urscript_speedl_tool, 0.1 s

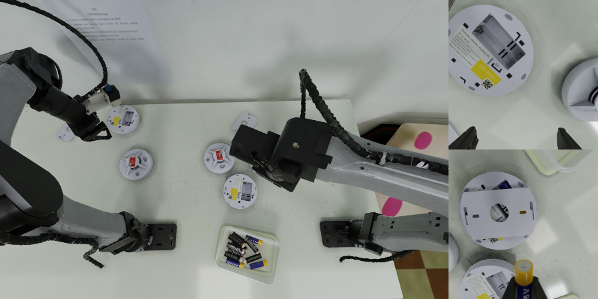R 131 510 117, 12 99 12, 84 -4 -55, 13. L -358 525 253, 9 99 6, 66 -2 -75, 71. Camera 624, 0 94 33, 100 0 0

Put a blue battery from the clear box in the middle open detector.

speedl(in_tool([-0.054, -0.039, -0.013, 0.09, 0.05, -0.34]), a=5) # right
rq_move(232) # right
speedl(in_tool([-0.086, -0.114, -0.010, 0.05, 0.01, -0.36]), a=5) # left
rq_move(58) # left
